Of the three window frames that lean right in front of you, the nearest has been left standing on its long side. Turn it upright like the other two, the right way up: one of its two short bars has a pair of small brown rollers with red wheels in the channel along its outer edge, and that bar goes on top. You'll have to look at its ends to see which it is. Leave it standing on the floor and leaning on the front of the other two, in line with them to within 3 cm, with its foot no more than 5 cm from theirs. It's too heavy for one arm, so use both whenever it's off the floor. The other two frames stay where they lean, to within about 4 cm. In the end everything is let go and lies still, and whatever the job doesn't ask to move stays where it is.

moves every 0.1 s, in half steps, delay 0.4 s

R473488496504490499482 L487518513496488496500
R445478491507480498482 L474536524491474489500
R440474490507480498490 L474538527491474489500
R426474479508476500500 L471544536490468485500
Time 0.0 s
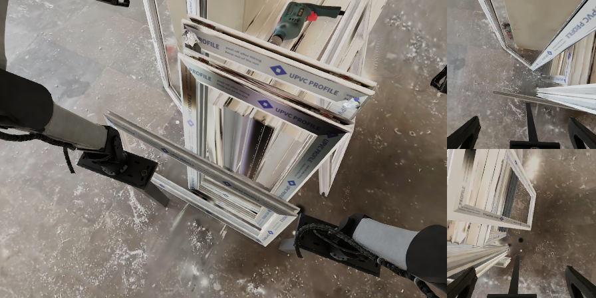C568 R602593319514588546595501468093 L435596377513590542595501469093

R418478473507474501500 L472544540493466482500
R426484476506476503500 L475538534494468483500
R425492469504476504500 L472546534493466482500
R422498463502474507500 L471550536494464480500
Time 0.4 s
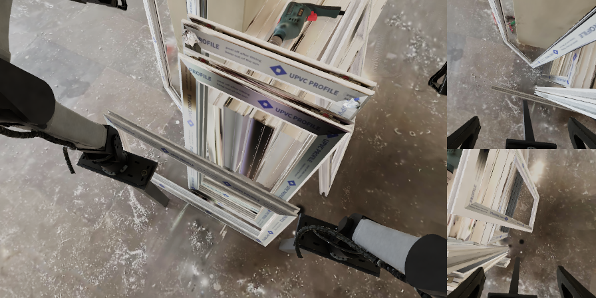C568 R597591319512586549597500475076 L432601379511592539598498478093

R430502469499478507500 L472544532495470482500
R430506463499478507500 L471552533494468480500
R429514459497478509500 L469556534494466480500
R436516460497480509500 L474550530494470483500
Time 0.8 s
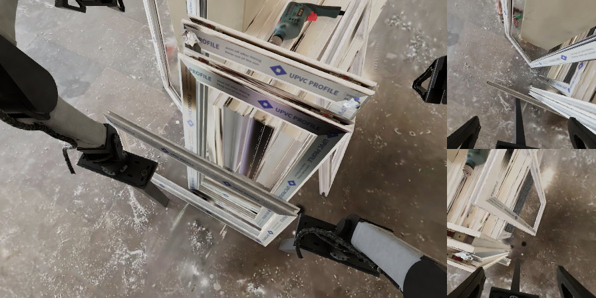C568 R586588316507584554599500488076 L427609383510593535599491495093

R439518457494480509500 L469558529494468483500
R440524456493480510500 L468560530495466482500
R444528457492480509500 L468558525495468482500
R446534456490480507500 L466564526493468482500
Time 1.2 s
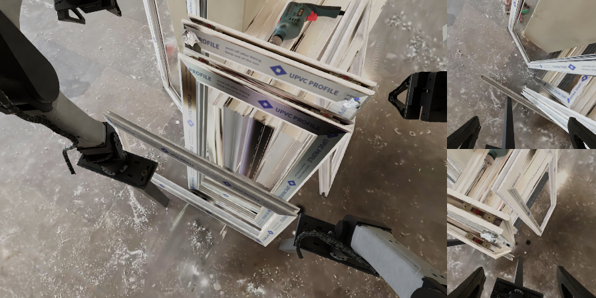C568 R575589311497584554600502502076 L421618387511594531598484513093

R447536454490480507500 L466568526494466480500
R451536458489482509500 L469564523495468482500
R458542460487484504500 L468570519494466483500
R460546461486484503500 L466570520495466482500
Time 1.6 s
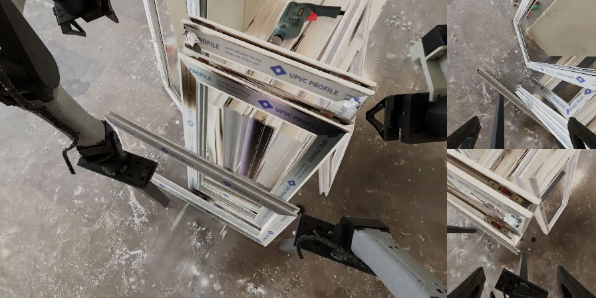C568 R566593305489585551599505514076 L415628389513595528593479530093

R463546464486484503500 L466568517495468482500
R467548471487486502500 L465574513494466483500
R468550475487486499500 L466576512494466483500
R470550479487486499500 L468572510494466483500
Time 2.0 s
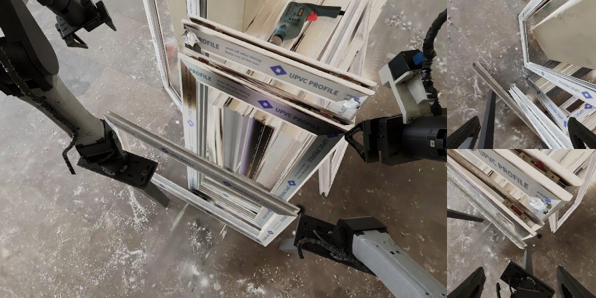C568 R558599299480587545596509526076 L410639392515596525585475546093

R470550485489486497500 L465574508495466482500
R469552489490486496500 L463576506495464482500
R469552489493486496500 L469570503497466483500
R467554493491486494500 L469574500494464483500
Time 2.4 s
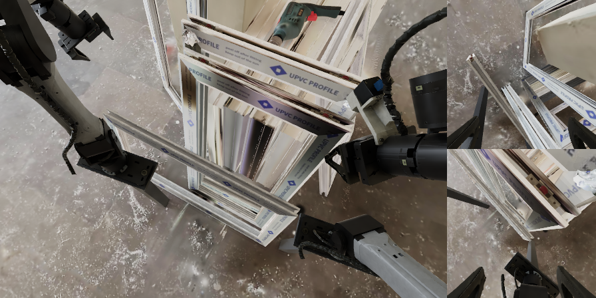C568 R551607293475591534593512536076 L404651393518596523574472561093

R467558499491486494500 L467576499495464482500
R469552500493486493500 L469570498496466485500
R466558503491486492500 L469574492494464483500
R465560505494484492500 L470574491494462483500
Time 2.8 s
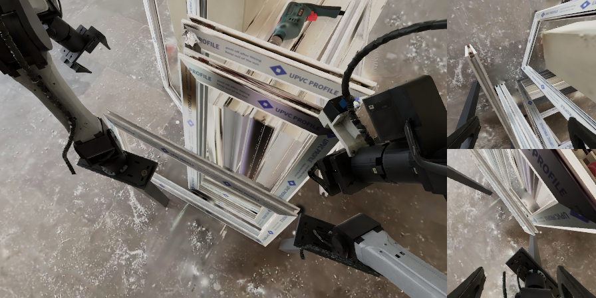C568 R546617290475594524589513545076 L398663392520595522561470574093

R468554505494486492500 L473568491496466485500
R466558506494486492500 L473572485494462483500
R462560510497486492500 L473574485495462482500
R468554508498486493500 L477566486496464485500
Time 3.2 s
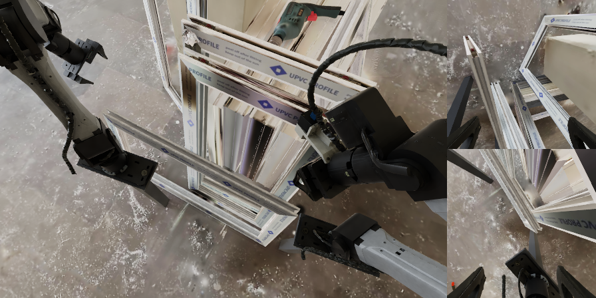C568 R541627288477596515584512552076 L392674391523595522545470584093

R465556510498486493500 L477570481496462485500
R462560513498484493500 L477572478494460483500
R468556510497486494500 L480562481496466485500
R466560512497484494500 L480568475495462482500
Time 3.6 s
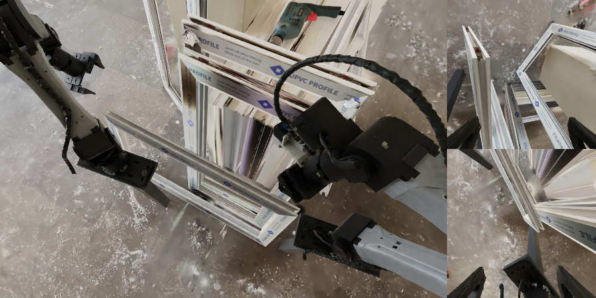C568 R535638288482598506580511559076 L387685389524594523527471592093

R463562515500482494500 L481570471495460482500
R466556512499482496500 L485560475496466485500
R468562513499480496500 L488566469494462483500
R465564516500480497500 L488566469495460482500
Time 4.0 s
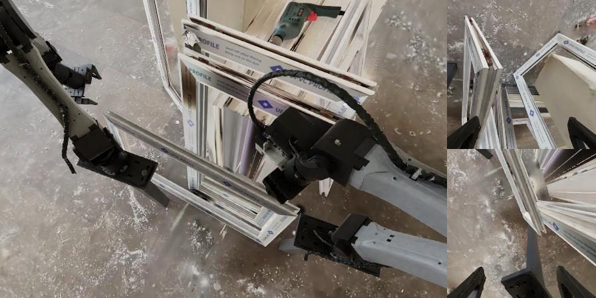C568 R530647289486599502576509564076 L383696386526594524508473596093

R469556512500482497500 L493558473497466483500
R471562513500480497500 L491562466495462482500
R469566517499480499500 L492564465495460482500
R475558515499482499500 L497556469496466485500
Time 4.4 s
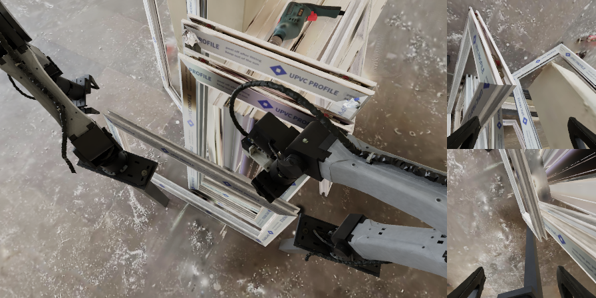C568 R526657291489599498571509569076 L379705382526593527490475596093

R476564513499482499500 L499562463494462483500
R473566516500482500500 L501564462494460480500
R478558514500482500500 L502554469495464482500
R480566514497482500500 L504558462495462482500
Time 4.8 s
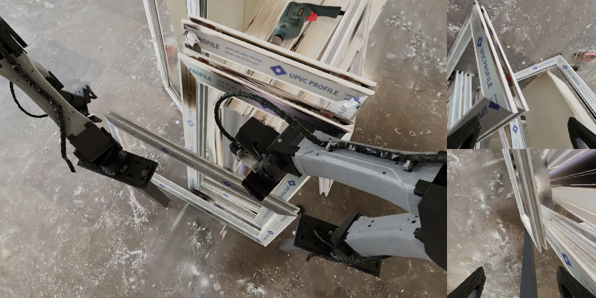C568 R521668294492600496566508574076 L375715377526592530471478593093

R476568519500482503500 L499560466497460483500
R479560516500484503500 L502552472498466484500
R479562522499484504500 L507558465495462482500
R476564527500484506500 L505558466495460482500
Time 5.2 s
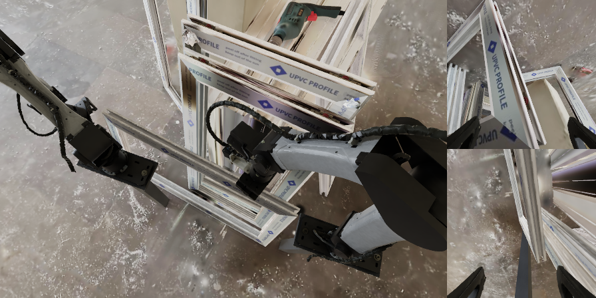C568 R518678296494600494561508579076 L374724372526591531453484587093

R479556524499486507500 L504550473498464484500
R483560526499488507500 L509554470497462483500
R483556526500488508500 L511552472498462482500
R485558524499490507500 L512552473500464483500
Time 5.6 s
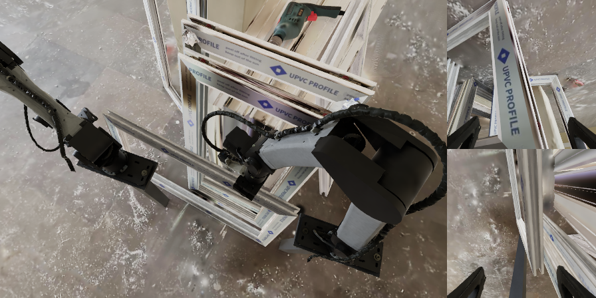C568 R517689298495600493555508583076 L374733366526591534438489578093

R489552520500490506500 L515550476498468484500
R493540516499492504500 L520542483500474486500
R493532513499494504500 L518536490498478487500
R496526510499494504500 L517530491500482489500
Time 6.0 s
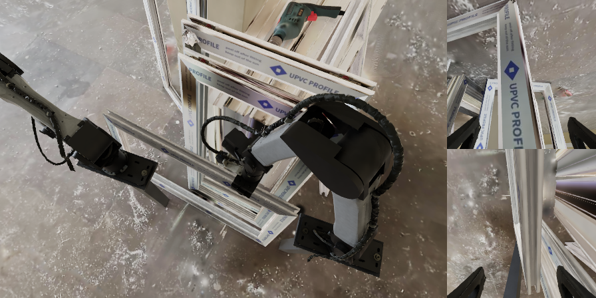C568 R515699301494600493551509585076 L373742362524590537425494566093

R497522506497496503500 L517524491500484489500
R500520503496496501500 L518522490500486489500
R500520503496496501500 L520522488500486489500
R501520501496496501500 L521522487498488487500
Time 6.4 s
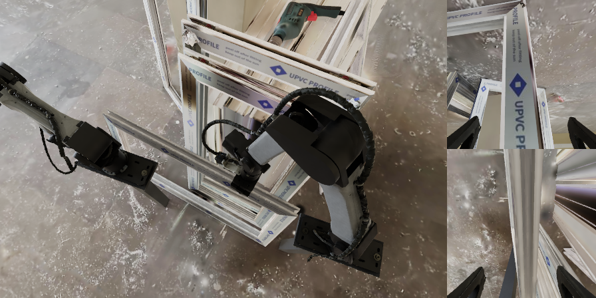C568 R515706304493600493549509587076 L374748360523589539418497556093

R503520500494496500500 L522522486498488487500
R501516499494498500500 L522516488500490489500
R500510497 L521510490500492489500
R503506494 L520506491500494489500
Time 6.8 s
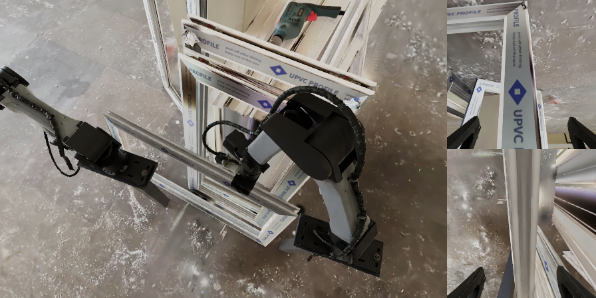C568 R514709305492599494548509587076 L374751359521589540415497552093

R501506493494498500500 L520504491500496489500
R504506493494498500500 L521504490498496490500
R504504493494498500500 L524506490498496490500
R506506491493498499500 L524506490498496490500
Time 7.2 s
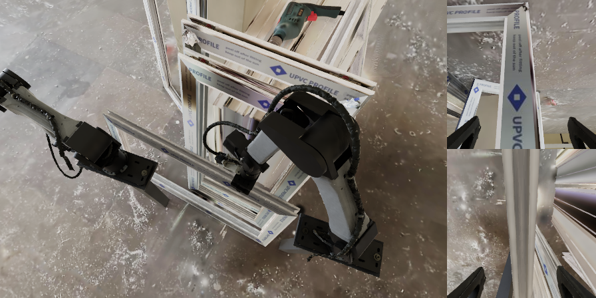C568 R514710306492599494547509588076 L374753359521589541413498549093

R504506490493498499500 L521506490498496490500
R504506490493498499500 L524506490498498490500
R504506490493498499500 L524506490498498490500
R504506490493498499500 L524506490498498490500
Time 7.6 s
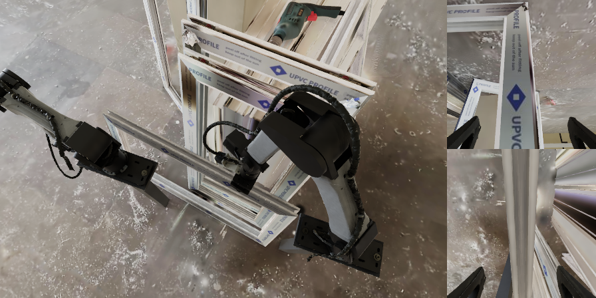C568 R514710306491599494547509588076 L374753359520589541413497549093

R506506491493498499500 L524506490498498490500
R506504491 L524506490498498490500
R504502493 L524506490498498490500
R504500493 L521504490498498490500
R504500493 L517502491498498490500
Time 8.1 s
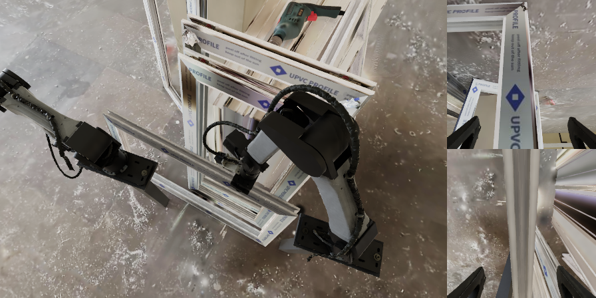C568 R514710306491599494547510588076 L374753359520589541413497549093

R506500494 L511500494498498493500
R506500494 L507500496
R506500494 L507500496
R506500494 L507500496
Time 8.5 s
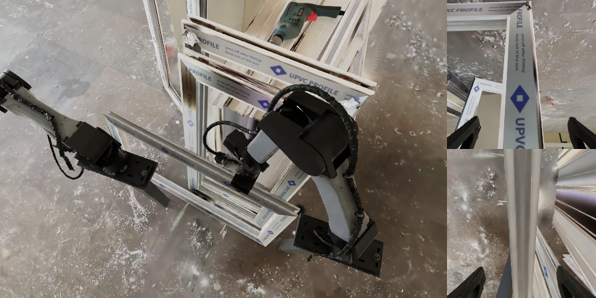C568 R514711306491599493546510588076 L375753359522589541413499548093

R506500494 L507500496
R504500496 L507500496
R501500496 L507500496
R500502497 L506500497
L504500499
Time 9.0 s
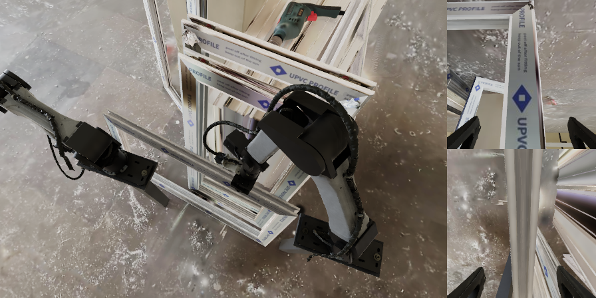C568 R514711306491599493546511588076 L376753358522588541412500548093

hold
hold
hold
R497530497 L509526511
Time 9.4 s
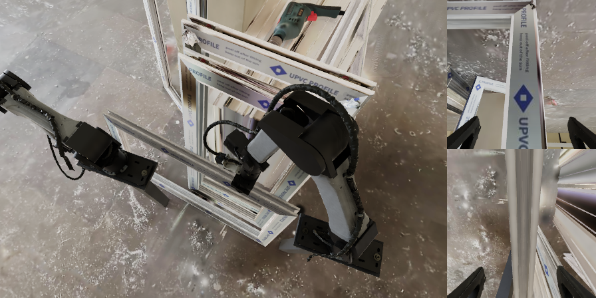C568 R514711305491599492546511588076 L376753358523588541412501548093

R494560494 L515554525
R493564496 L517558525
R490562499503502503489 L515552531501500501492
R480554506506502506489 L503542531501500504492
R476542510507502507484 L489544520514498500486
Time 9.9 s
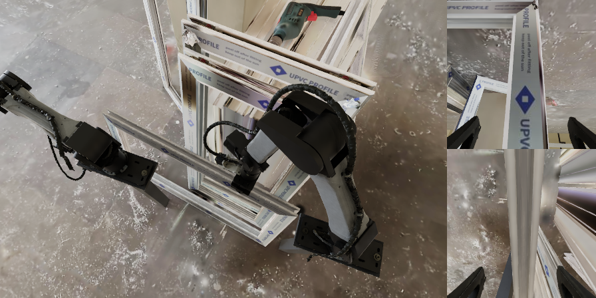C568 R515713305492599491546512588076 L377755358524588541412503547093

R479528507506502506489 L485548504523498494490
R474506489504502504484 L490532499520500494484
R468494475504500504490 L497514497514502497489
R464486454503500503479 L507496504507506498479
